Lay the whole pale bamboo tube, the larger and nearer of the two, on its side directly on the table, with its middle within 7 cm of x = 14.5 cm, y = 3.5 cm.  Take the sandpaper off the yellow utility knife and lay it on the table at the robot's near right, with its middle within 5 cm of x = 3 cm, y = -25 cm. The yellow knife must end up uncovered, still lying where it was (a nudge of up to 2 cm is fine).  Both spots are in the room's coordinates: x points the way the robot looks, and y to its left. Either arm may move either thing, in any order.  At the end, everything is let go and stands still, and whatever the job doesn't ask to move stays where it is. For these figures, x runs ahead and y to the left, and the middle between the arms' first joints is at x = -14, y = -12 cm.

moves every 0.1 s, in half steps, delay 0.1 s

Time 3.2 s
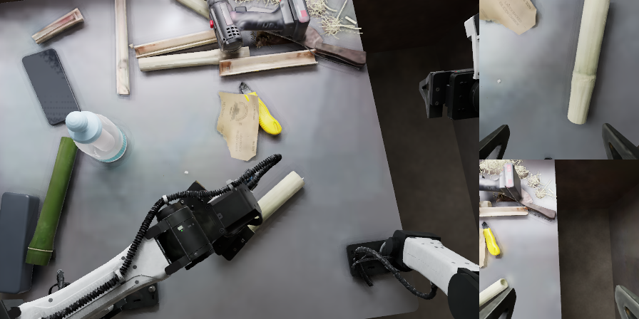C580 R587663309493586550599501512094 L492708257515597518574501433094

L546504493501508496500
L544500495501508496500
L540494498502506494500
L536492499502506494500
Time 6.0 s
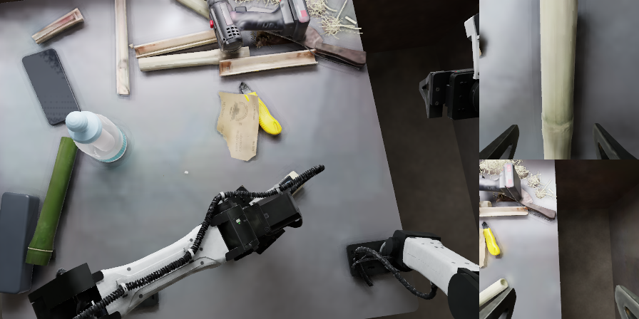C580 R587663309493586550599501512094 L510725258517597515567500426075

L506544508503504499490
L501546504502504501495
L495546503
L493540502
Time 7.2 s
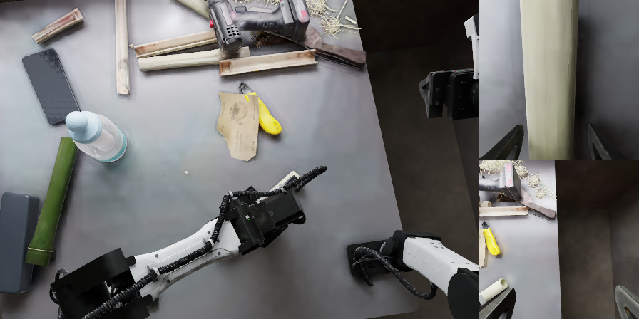C580 R587663309493586550599501512094 L514735260519597517567500425065

L484518499
L486516498
L492508500
L496504501
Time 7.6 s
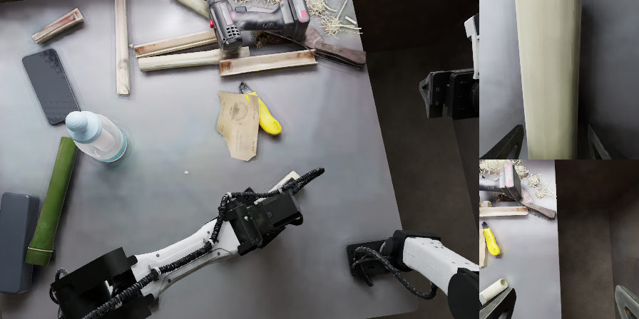C580 R587663309493586550599501512094 L512737259518597516565500424065

hold
hold
hold
L497500501500498500492
L497500501500498500492
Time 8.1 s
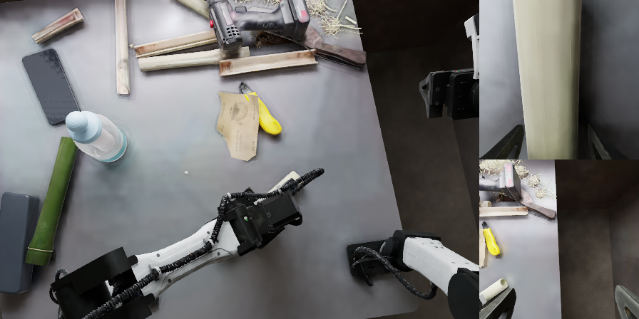C580 R587663309493586550599501512094 L512737259518597516565500424064

L499500502500498500484
L499498502498498499484
L500498500498500499484
L500498500500500500484
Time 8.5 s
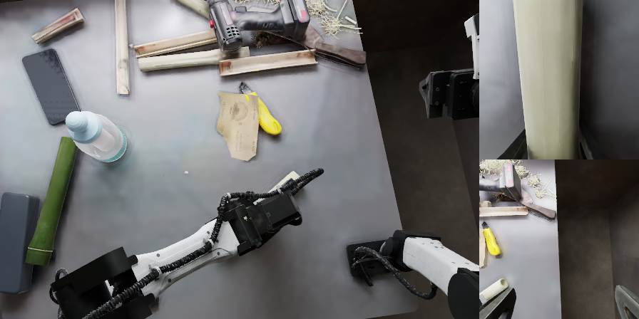C580 R587663309493586550599501512094 L512738259518597516565501424042

L502498501500500500489
L502498501500500500490
L502498501500500500492
L502498501500500500492
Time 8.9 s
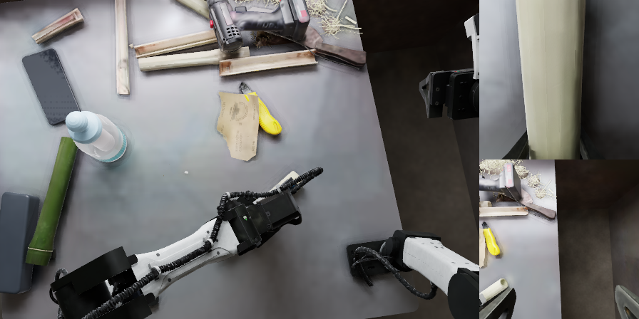C580 R587663309493586550599501512094 L512738259518597516565500424039

L495476503
L489452507
L484428512
L481408515
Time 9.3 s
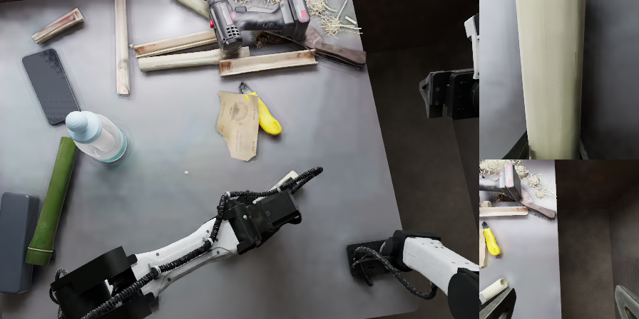C580 R587663309493586550599501512094 L511737260517597515566501425039

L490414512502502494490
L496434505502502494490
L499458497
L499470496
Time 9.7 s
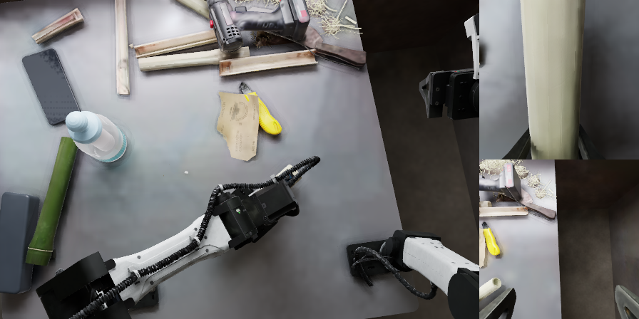C580 R587663309493586550599501512094 L509729262517597516566501425034

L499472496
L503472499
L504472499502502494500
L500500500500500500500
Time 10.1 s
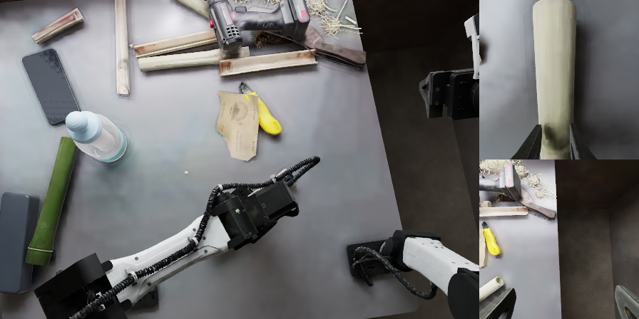C580 R587663309493586550599501512094 L509728262517597515566500425028

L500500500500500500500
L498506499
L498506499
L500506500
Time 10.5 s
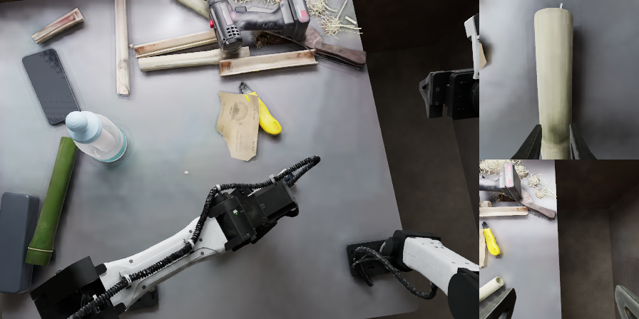C580 R587663309493586550599501512094 L509726262518597516566500425028

L500506500
L500506500
L500506500499500502536
L500506500499500502536
L500506500499500502519
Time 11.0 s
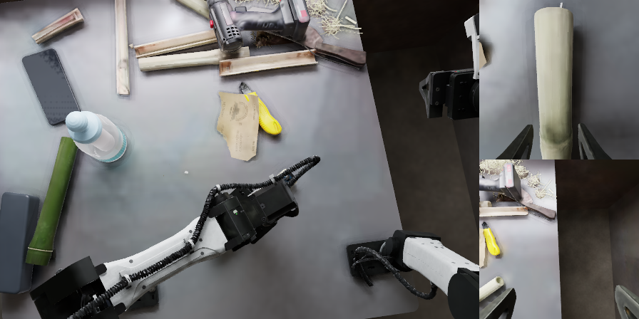C580 R587663309493586550599501512094 L509726262518597516566500425055

L500506500
L500506500
L500506500
L498522499
L498536499
L494544498
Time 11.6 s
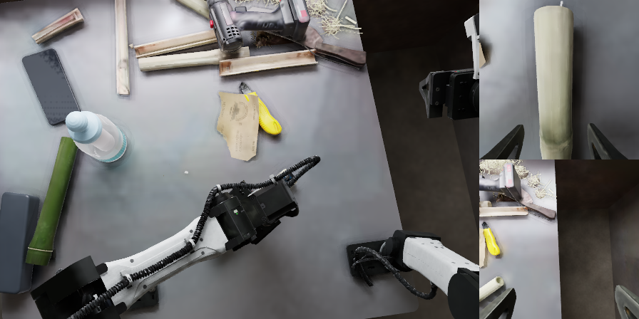C580 R587663309493586550599501512094 L509727261517597515566500425064

L494540498
L494538498501500498500
L496534501
L496536501
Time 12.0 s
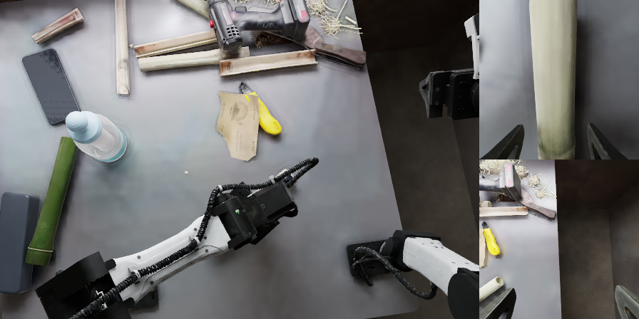C580 R587663309493586550599501512094 L509731261516598515566500425064

L496536501
L497536501
L496534501
L496532501
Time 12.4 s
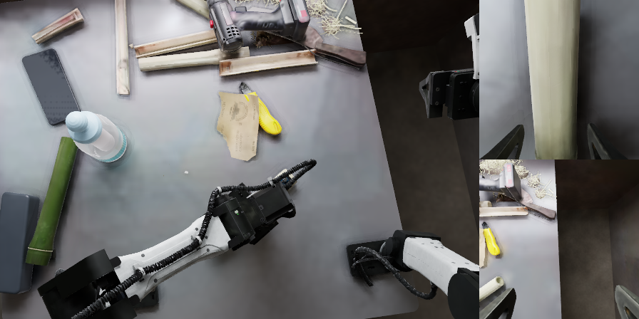C580 R587663309493586550599501512094 L508734261517597515566500425064

L494526500
L494522500
L494518500
L494518500
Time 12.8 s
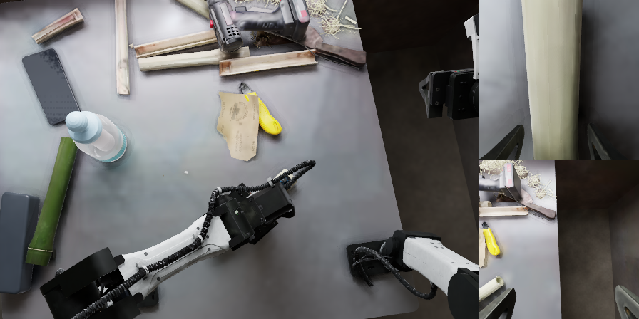C580 R587663309493586550599501512094 L509735261517597516566500425064

L492518498
L494514498
L498508499
hold
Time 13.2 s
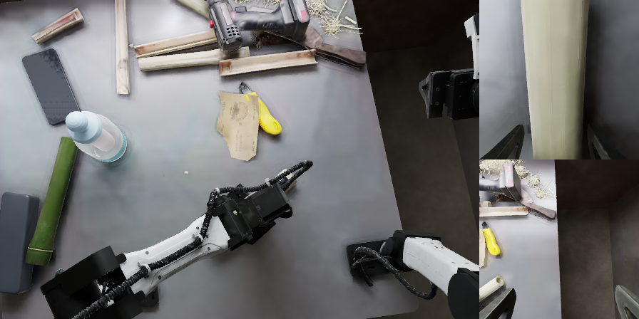C580 R587663309493586550599501512094 L508737261517597515566500425064

hold
hold
hold
hold
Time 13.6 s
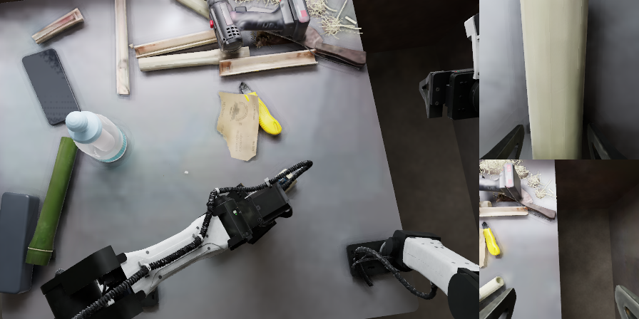C580 R587663309493586550599501512094 L508737261518597516566500425064

L498500499500502500490
L498500499500502500490
L498500499500500500481
L500498500502500501481
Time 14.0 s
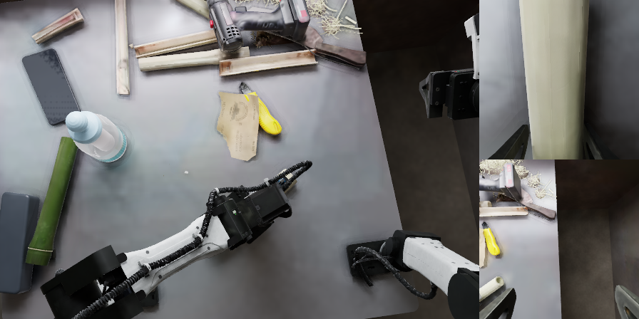C580 R587663309493586550599501512094 L508738261518597515566500424052

L502498501502500501481
L500498500502500501485
L502498501502500501486
L500498500500500500490
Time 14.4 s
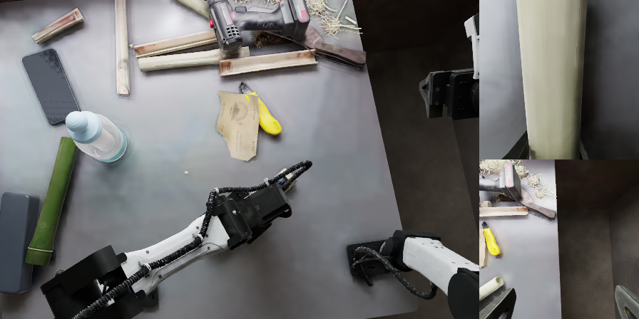C580 R587663309493586550599501512094 L508738261518597515565500424039

L502498501500500500490
L494474505500500500490
L489452509
L484428512
